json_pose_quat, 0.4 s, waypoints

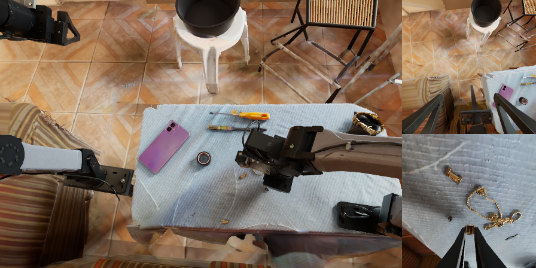R 74 -126 30, 0 -1 -100, 98 -19 0, 16. L 276 436 304, 47 -3 -88, -4 -100 1, 92. Camera -84 -1 715, 35 14 -93, 16 -98 -9
{"right": {"position": [0.074, -0.126, 0.030], "rotation": [0.005, 0.770, 0.638, -0.003], "gripper": 0.016}, "left": {"position": [0.276, 0.436, 0.304], "rotation": [0.009, 0.970, -0.018, 0.242], "gripper": 0.092}}

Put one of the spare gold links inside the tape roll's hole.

{"right": {"position": [0.079, -0.071, 0.075], "rotation": [-0.009, 0.758, 0.651, 0.018], "gripper": 0.000}, "left": {"position": [0.276, 0.436, 0.305]}}
